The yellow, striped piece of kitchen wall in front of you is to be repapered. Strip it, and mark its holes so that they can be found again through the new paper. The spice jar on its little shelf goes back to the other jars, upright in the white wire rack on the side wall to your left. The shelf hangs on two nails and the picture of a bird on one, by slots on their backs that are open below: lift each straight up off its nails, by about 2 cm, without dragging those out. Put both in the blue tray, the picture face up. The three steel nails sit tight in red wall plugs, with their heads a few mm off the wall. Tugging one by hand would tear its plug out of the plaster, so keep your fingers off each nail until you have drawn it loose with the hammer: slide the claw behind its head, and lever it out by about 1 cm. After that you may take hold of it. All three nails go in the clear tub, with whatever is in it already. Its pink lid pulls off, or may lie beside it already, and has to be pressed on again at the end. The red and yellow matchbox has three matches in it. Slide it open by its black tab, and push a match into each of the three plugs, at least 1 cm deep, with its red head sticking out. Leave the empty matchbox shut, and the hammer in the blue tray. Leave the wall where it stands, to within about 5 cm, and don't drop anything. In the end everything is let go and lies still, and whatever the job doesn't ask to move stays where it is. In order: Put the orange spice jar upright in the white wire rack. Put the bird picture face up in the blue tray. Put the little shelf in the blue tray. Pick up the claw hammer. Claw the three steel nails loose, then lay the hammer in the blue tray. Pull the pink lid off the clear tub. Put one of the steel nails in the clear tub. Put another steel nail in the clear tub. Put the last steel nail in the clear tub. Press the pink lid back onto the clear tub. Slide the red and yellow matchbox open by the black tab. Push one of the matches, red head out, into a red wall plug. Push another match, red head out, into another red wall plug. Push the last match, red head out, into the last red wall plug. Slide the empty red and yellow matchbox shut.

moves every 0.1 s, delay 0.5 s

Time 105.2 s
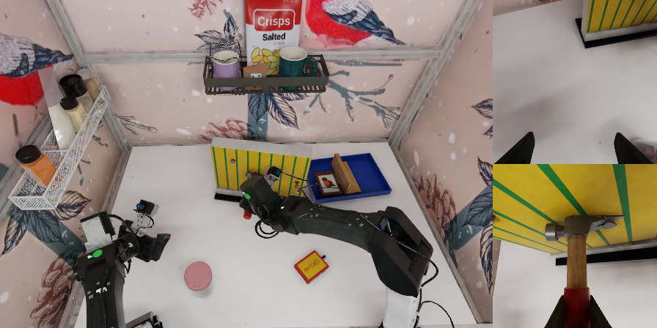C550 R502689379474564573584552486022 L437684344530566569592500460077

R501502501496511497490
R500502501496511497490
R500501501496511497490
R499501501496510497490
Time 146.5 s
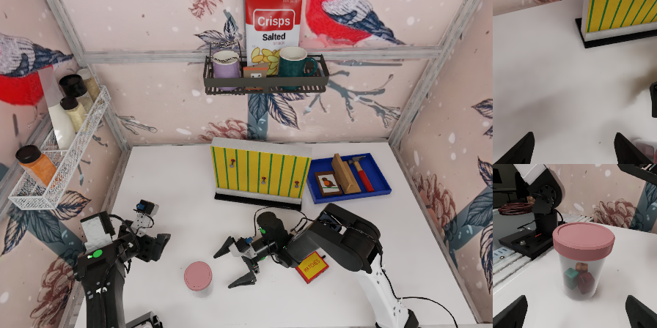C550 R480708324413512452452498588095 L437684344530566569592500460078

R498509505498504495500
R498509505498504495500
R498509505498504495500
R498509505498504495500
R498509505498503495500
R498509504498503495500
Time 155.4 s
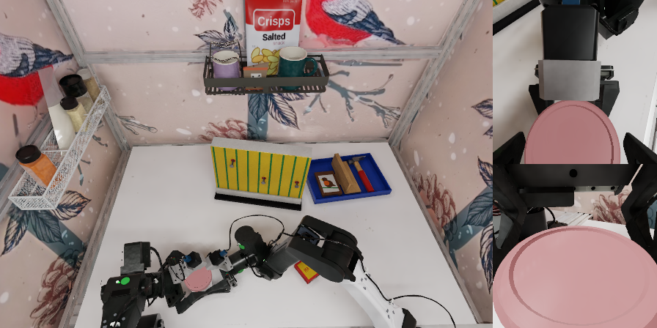C550 R464713317412515455455501589064 L467701318566566536546502411095

L500500499499501499487
L501500499499500499487
R500504501 L500496498
R500507501 L498492497
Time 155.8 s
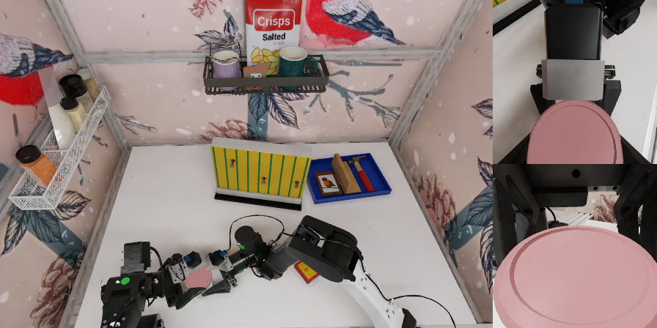C550 R464713317412515454454501589064 L467701318566566536547502412074

R500511501 L496488497
R500514501 L496484496
R501518501 L496480497
R503523502 L497478498
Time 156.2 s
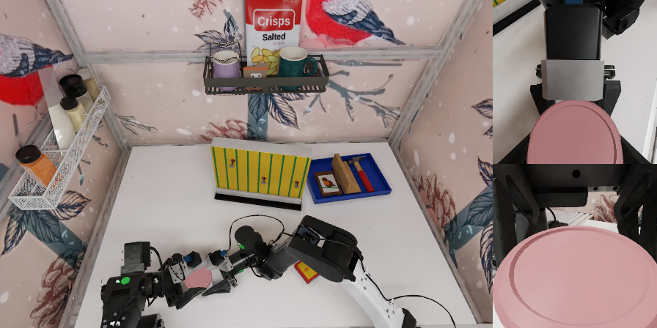C550 R464713317412515454454501589064 L467701318566566536546502411074

R506525502499502497490 L497476498
R508527503498502495490 L498475498501502498490
R510529503497503494490 L499477499502501497490
R511529505497503493490 L500481501503501498490
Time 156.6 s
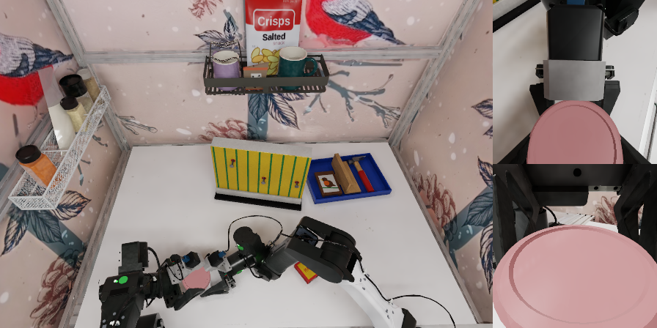C550 R463712316412513454453500588064 L466700317565567536547501412074

R509517504498503495490 L491486495
R508511502498503494490 L483485490
R507506502498503494490 L472482492501498497490
R507501502498503494490 L471481492502499497490
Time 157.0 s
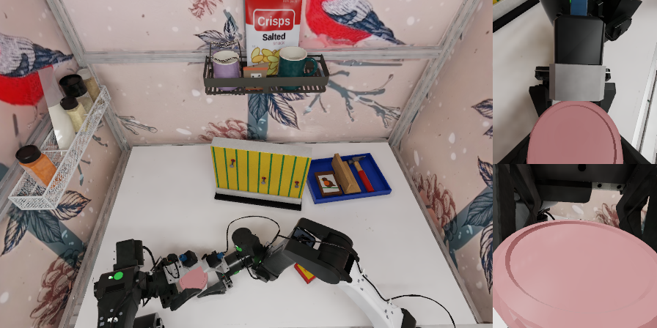C550 R461711315413511453452497588064 L465696317565567535547500412074

R506501502499503495490 L472482498504496497490
R505501502499502496490 L472482505505494498490
R503501502500502498490 L481486506504495498490
R503501502 L478487511503492498490
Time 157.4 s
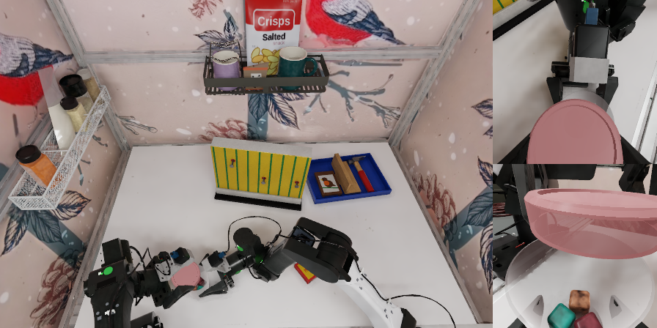C550 R462712316412511453453498588064 L458694317562568539552501415074

R503501502 L474488514502488498490
R503500502 L477489514502488498490
R503500502 L476489516502487498490
R503501502 L478490515502487497490
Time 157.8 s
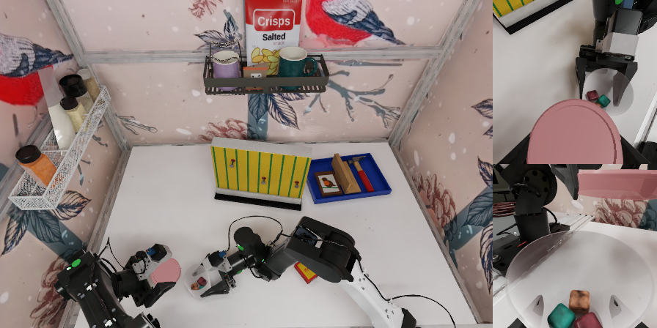C550 R463713316413513453453501588064 L446691318558567546561501421074

R503501502 L477489516502487497490
R503501502 L480489515502488497490
R503501502 L487489512502492497490
R503500502 L489490510503492497490
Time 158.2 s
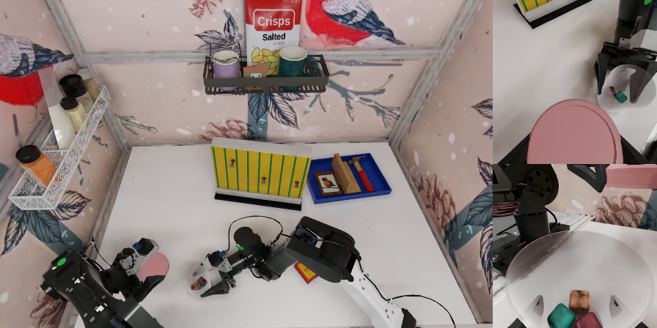C550 R463713316413513453453501588064 L439690321553568552569502428074

R502501502 L489490509503493496490
R501501502 L489490509503493496490
L490490509503493496490
R500500502 L490489510503494497490
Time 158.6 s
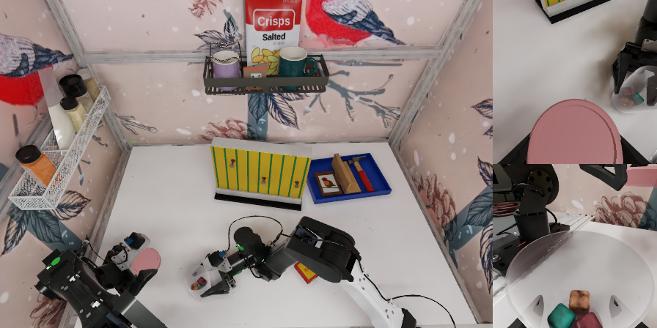C550 R463713316413513453453501588064 L432690325546568557576502435074

R500500502 L490489509503494497490
L491489509503494497490
L494490507503496497490
L496490506503497497490
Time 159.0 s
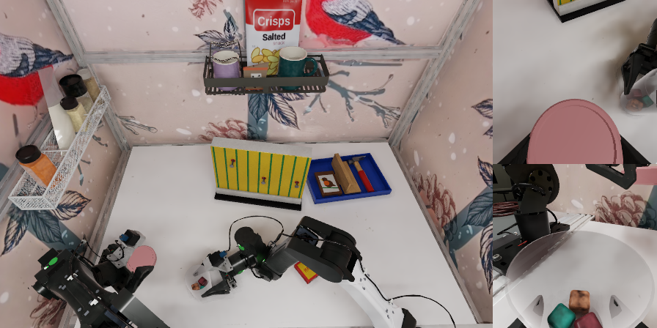C550 R464713316413514453453502588064 L429690326543568559580502440074

L498490505503498497490
L498490504503498497490
L499490504503499497490
L499490504503499497490
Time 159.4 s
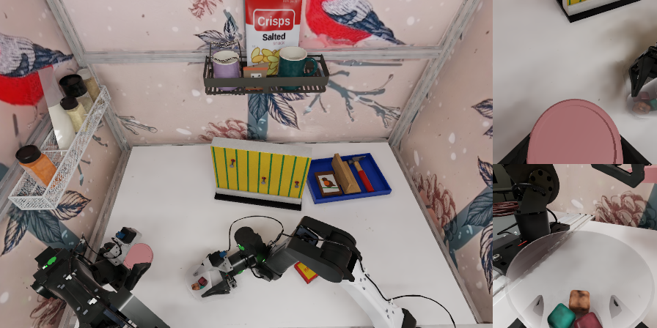C550 R464713316413514454453502588064 L427689328540568561583502444074

L499490504503499497490
L499491504503499497490
L499491504503499497490
L499491504503499497490
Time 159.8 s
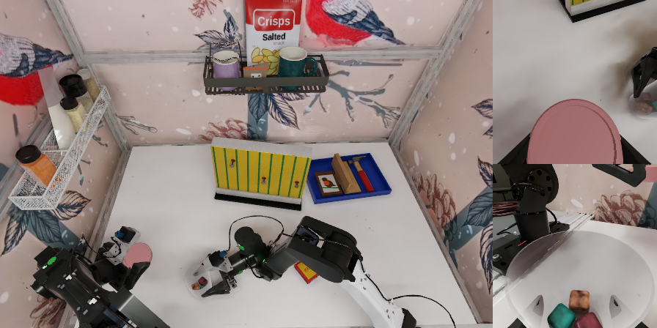C550 R464713316412514454454502589064 L426689328539568562583502445074

L499490504503499497490
L499490504503499497490
L500492503502499497490
L501494501502499497490
L501494501501499497490
L501494501501499497490
L502494501
L502494501
L502494501
